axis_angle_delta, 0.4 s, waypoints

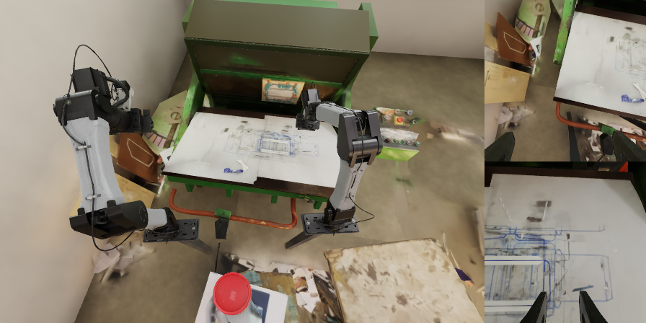R 455 -287 194, 38 -12 -92, -20 -98 5, 30. L 277 357 479, 48 0 -88, 1 -100 0, 92. Camera -149 30 1021, 46 -1 -89, -4 -100 -1

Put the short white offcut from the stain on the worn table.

right position: 11.1 2.4 -12.5; rotation: -0.23 -0.27 -0.93 9.1
